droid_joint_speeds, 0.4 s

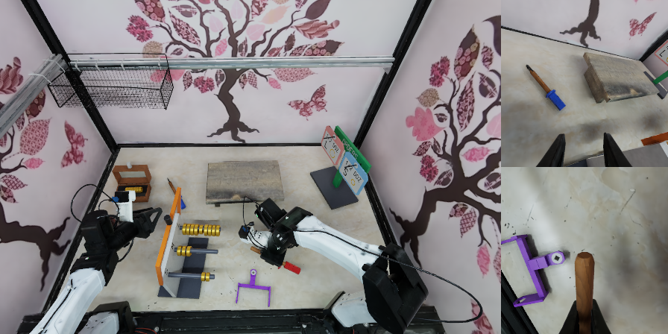R joints 40 81 53 -53 -10 -27, 183 -116 81, 2 23 -97, 92 -38 -7, 12. L joints 5 52 22 6 34 -12, 302 247 165, 81 -47 -35, -31 -85 42, 37. Camera -124 -51 889, 64 -2 -77, -2 -100 0

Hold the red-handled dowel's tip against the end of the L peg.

[-0.07, 0.28, 0.31, 0.12, -0.21, 0.23, 1.00, 0.00, 0.00, 0.00, 0.00, 0.00, 0.00, 0.62]
